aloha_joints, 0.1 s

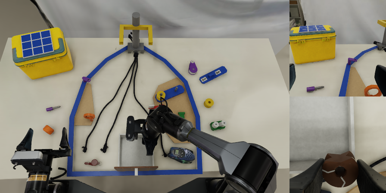R joints 47 99 -63 8 55 -40, 195 -35 96, -1 11 -99, 99 -10 -2, 38. L joints 2 0 1 3 10 -2, 185 299 202, 100 4 -9, 3 -100 -3, 99. Camera 9 14 857, 42 -5 -90, -2 -100 5
[0.027, 0.005, 0.026, 0.048, 0.179, -0.036, 1.00, 0.816, 1.720, -1.100, 0.135, 0.952, -0.696, 0.39]

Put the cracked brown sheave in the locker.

[0.027, 0.005, 0.026, 0.048, 0.179, -0.036, 1.00, 0.882, 1.676, -1.010, 0.153, 0.892, -0.776, 0.33]
